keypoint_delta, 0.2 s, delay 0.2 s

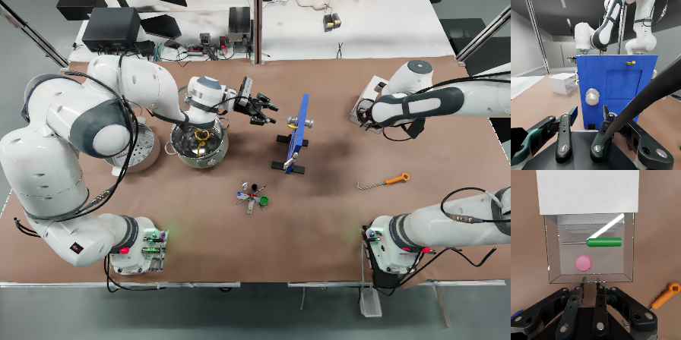R 498 818 514, 3 100 4, 85 0 -52, 21. L 76 730 514, 94 28 -20, -20 0 -98, 56. Camera 935, -1 94 35, 100 1 0

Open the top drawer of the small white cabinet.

R498500495518500490482500512 L500500500499500495501500504
